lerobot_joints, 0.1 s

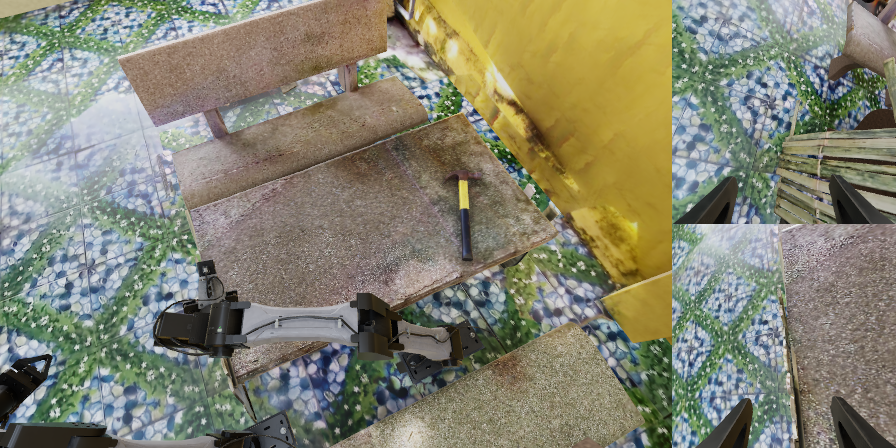R joints 66 134 133 -60 34 68, 307 211 164, 66 14 -74, -10 -96 -27, 60. L joints 59 133 116 -59 39 32, 344 633 88, 62 -17 -77, 23 -89 39, 69. Camera 17 31 927, 41 -18 -89, -41 -91 0
{"right_j1.pos": 66.4, "right_j2.pos": 134.1, "right_j3.pos": 133.2, "right_j4.pos": -59.9, "right_j5.pos": 33.6, "right_j6.pos": 68.4, "right_grip.pos": 65, "left_j1.pos": 59.1, "left_j2.pos": 132.6, "left_j3.pos": 115.6, "left_j4.pos": -59.3, "left_j5.pos": 38.8, "left_j6.pos": 32.4, "left_grip.pos": 75}

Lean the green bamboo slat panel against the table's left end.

{"right_j1.pos": 65.8, "right_j2.pos": 133.6, "right_j3.pos": 129.8, "right_j4.pos": -63.8, "right_j5.pos": 31.9, "right_j6.pos": 65.0, "right_grip.pos": 65, "left_j1.pos": 59.1, "left_j2.pos": 132.6, "left_j3.pos": 115.6, "left_j4.pos": -59.3, "left_j5.pos": 38.8, "left_j6.pos": 32.4, "left_grip.pos": 76}
